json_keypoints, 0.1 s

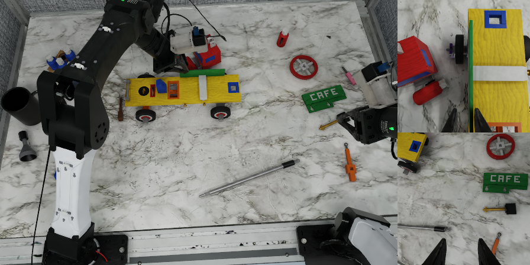R 240 -307 189, 49 31 -82, 32 -93 -17, 35. L 448 52 106, -1 -54 -84, -100 -1 2, 19. Camera -24 27 790, 38 -1 -93, -5 -100 -1
{"right": {"points": [181.2, -343.8, 286.8, 230.9, -280.8, 193.4, 248.4, -332.5, 184.2]}, "left": {"points": [448.8, 116.7, 207.1, 428.2, 51.4, 106.7, 467.5, 51.8, 106.0]}}

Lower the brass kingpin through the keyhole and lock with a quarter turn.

{"right": {"points": [196.3, -342.7, 279.3, 246.7, -290.5, 179.6, 251.0, -345.8, 168.8]}, "left": {"points": [439.4, 145.2, 250.7, 420.9, 82.1, 148.3, 460.7, 83.2, 148.2]}}
